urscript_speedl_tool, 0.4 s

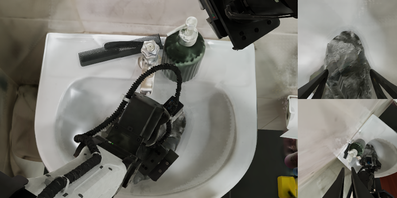R 87 430 255, -24 90 37, 49 44 -75, 16. L 1 718 118, 27 92 28, 72 0 -69, 93. Camera 663, 0 96 28, 100 0 0

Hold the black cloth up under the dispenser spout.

speedl(in_tool([0.000, 0.000, 0.000, 0.00, 0.00, 0.00]), a=5) # right
rq_move(214) # right
speedl(in_tool([-0.003, 0.001, 0.023, 0.00, -0.01, -0.01]), a=5) # left
rq_move(0) # left
